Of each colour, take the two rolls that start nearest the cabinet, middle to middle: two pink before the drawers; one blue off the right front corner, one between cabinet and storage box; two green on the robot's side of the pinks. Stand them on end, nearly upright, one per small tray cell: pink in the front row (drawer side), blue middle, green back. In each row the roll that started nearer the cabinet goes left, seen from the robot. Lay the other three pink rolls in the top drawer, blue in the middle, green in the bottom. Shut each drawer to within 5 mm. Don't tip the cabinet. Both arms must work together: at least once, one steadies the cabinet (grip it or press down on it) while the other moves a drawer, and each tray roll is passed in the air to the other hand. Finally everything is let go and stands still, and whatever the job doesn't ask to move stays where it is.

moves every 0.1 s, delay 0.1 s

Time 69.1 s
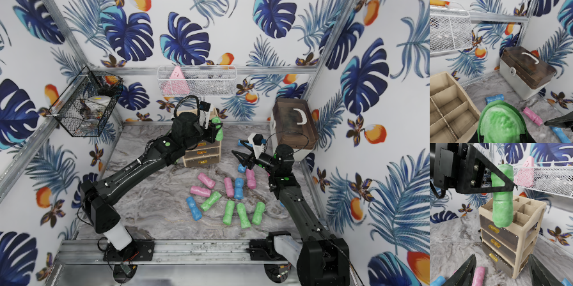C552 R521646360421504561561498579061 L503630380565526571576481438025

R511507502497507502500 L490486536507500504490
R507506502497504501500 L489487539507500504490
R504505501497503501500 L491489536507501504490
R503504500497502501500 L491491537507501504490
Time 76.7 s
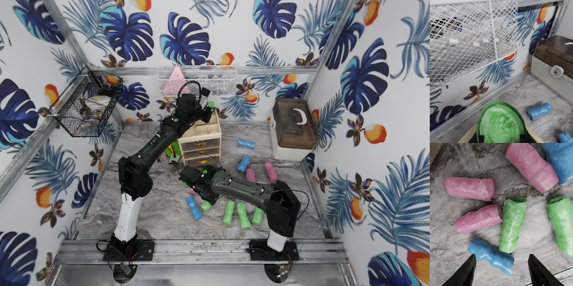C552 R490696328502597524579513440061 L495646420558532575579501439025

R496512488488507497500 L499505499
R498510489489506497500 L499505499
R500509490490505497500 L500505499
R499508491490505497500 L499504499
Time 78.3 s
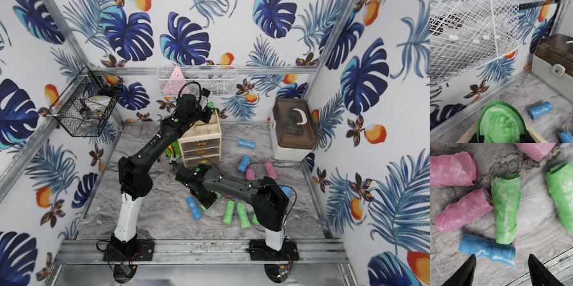C552 R487701324503600508571503430061 L495647420557533575579502439025

R504502497497499496500
R504502497497499496500
R504502497497499497500
R503501497498499497500
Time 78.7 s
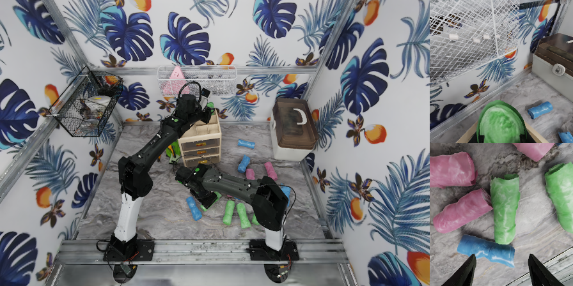C552 R487701324504600508571502430061 L495647420557533575579502439025

R503501498498499497500
R503501498498499497500
R503501498498499497500
R503501498498499497500
R503501498498499497500
R502501498
R502501498
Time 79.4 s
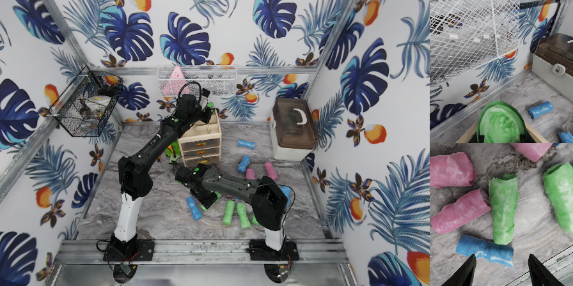C552 R487701324506600507571501430061 L495647420557533575579502439025

R502501499
R502501499
R502501499
R502501498
R503507499 L500500500499500500519
R503512500 L500500500499500500519
R505522501499500499500 L500500500499500500516
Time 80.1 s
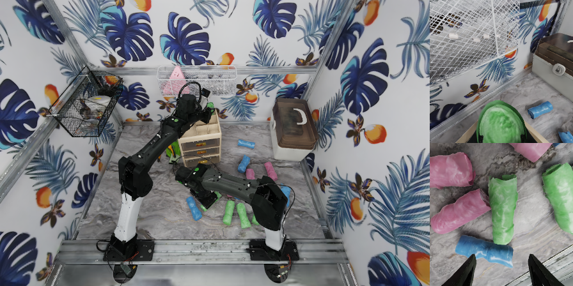C552 R487701324505600507571501430061 L495648420556535575580502439042

R506528501 L501496501
R506529501 L501495501
R502523502 L501495501
R500520502 L501495501
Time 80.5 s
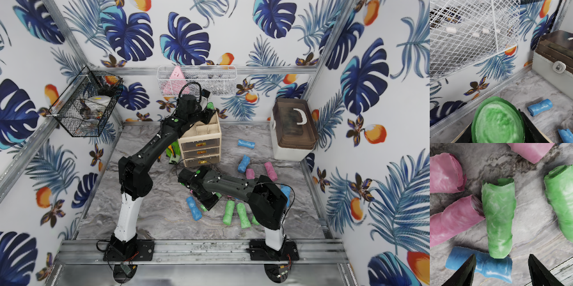C552 R489708324507600506570500428061 L495649420556535575580501439042

R500518501 L501495501
R501517500 L501495501
R502516499 L501495501
R503515499 L501495501
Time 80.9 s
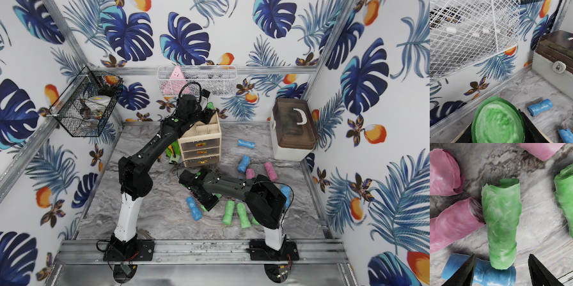C552 R489712325505600507570501428061 L495649420556535575580501439042

R503515499 L501495501
R504515499 L501496501
R503512499
R504510498498499498500
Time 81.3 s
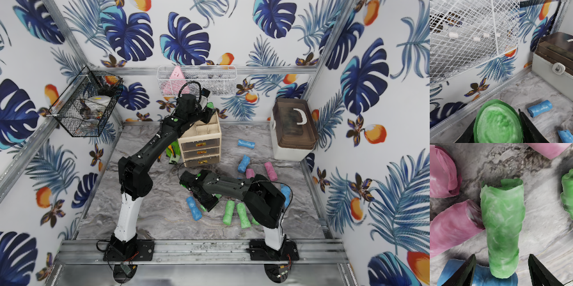C552 R489714325505600507570501428061 L495647420557534575580502439042

R503507498498499498500
R504507497498498498500
R504506497498498498500
R503506497
R504506497
R504506497
R504506497
R504506497
R504506497
R503505498
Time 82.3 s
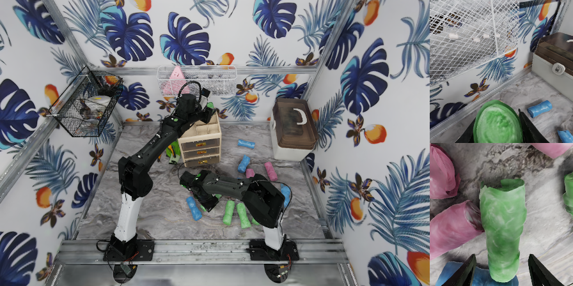C552 R489715325506600506570501429061 L495647420557534575579502439042

R502504498
R501502499
hold
hold
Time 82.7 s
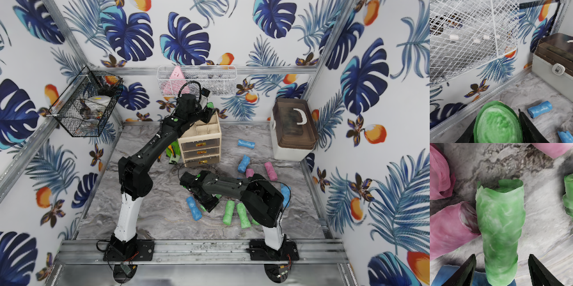C552 R489716325507600506571499429061 L495647420557534575580502439042

hold
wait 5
R501507500 L496497496
R501513501 L493493491
R500517502 L486485482
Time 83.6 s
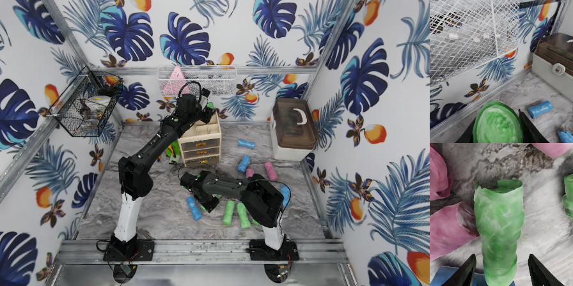C552 R490718324508600505571498430061 L495648420557534575580502439042

R498515503 L478476472
R496509504 L479471473
R495504504 L478463470
R495506504 L478462468
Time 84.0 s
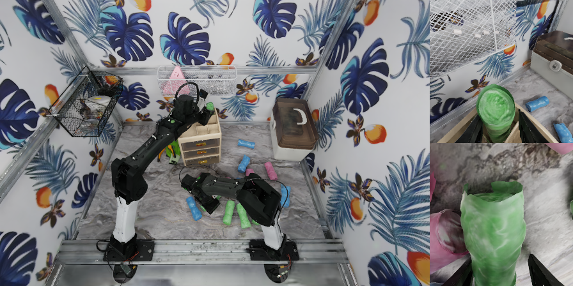C552 R491721324509600504571497430061 L491643414557533575580502439042

R495506504502500502460 L478473462499501498525
R495505504502500502460 L481478459499501497525
R499505501500500500460 L485484457499502496513
R502505499499500499472 L491484458500502495500
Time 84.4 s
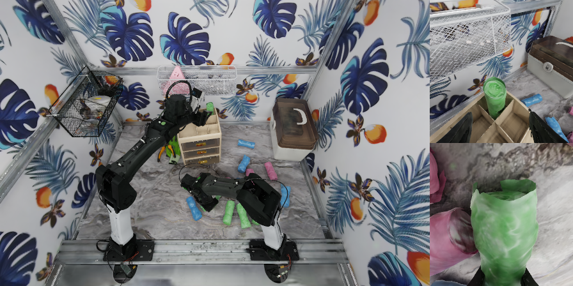C552 R489721325506600506571500430027 L486638404557534575580500440066

R502505499499500499474 L495483458500502495500
R502505499499500499474 L499482456501503494500
R501493499500500499474 L499482456501502494500
R501483498 L497483457501501494500
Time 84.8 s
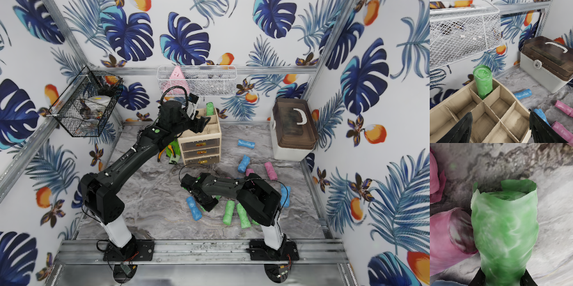C552 R489721325506600506571500430027 L486636392560533573578496438067

R502468499502498499490 L497484459501500494500
R502454502504496501490 L497486459501500495500
R502452510511491503490 L497488460501500495500
R505454515517486505490 L497489461500500495500
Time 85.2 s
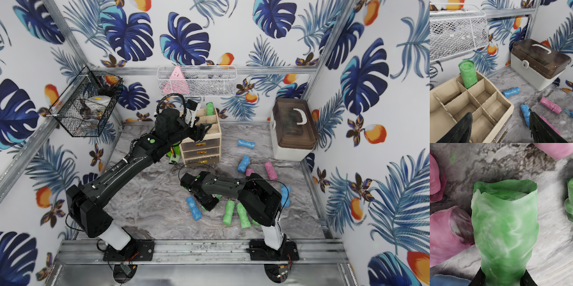C552 R490716325507600506573499432026 L488633379563530571576492436067

R508461518522482505490 L498490461500499495500
R511468519523480504490 L498491461500499495500
R508470521525479504490 L499492461500499495500
R503468525526479505490 L499493462500499495500
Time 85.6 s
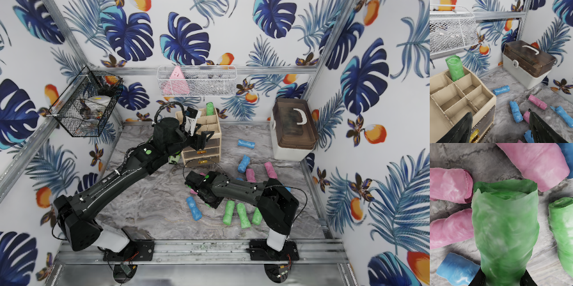C552 R495708328502597522584510446026 L491631367566528570575488434067

R501464528527479506490 L501494465500499495500
R500461530527479507490 L503495467500498495500
R500459531528479507490 L503497477500498496500
R501458531528479508490 L502498485500497497500
